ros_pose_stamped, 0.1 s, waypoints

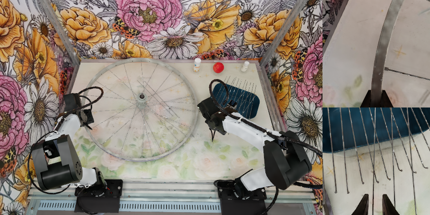R 290 -240 88, 42 -37 -83, -64 -77 1, 20. L 306 422 72, 42 24 -87, 38 -92 -7, 13. Camera -124 29 928, 51 1 -86, 2 -100 -1
right_pose: {position: {x: 0.2901, y: -0.2398, z: 0.0880}, orientation: {x: 0.898, y: -0.325, z: 0.275, w: 0.108}}
right_gripper: {position: 0.0204}
left_pose: {position: {x: 0.3060, y: 0.4219, z: 0.0720}, orientation: {x: -0.952, y: -0.177, z: -0.236, w: 0.083}}
left_gripper: {position: 0.0126}

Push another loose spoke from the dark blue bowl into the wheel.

right_pose: {position: {x: 0.2919, y: -0.2384, z: 0.0786}, orientation: {x: 0.901, y: -0.320, z: 0.273, w: 0.105}}
left_pose: {position: {x: 0.3062, y: 0.4213, z: 0.0721}, orientation: {x: -0.950, y: -0.183, z: -0.239, w: 0.080}}
left_gripper: {position: 0.0080}
